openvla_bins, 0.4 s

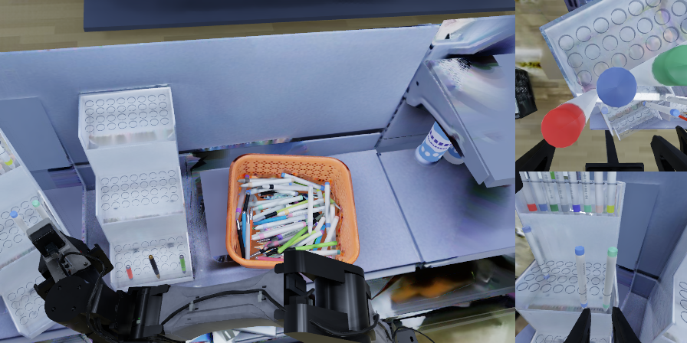R -323 111 706, -65 -56 51, 76 -54 37, 22. L -467 60 608, -16 10 98, 98 -13 17, 92. Camera 893, 9 -52 -85

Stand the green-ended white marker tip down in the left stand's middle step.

134 132 115 128 124 125 59 128 128 128 128 128 128 255
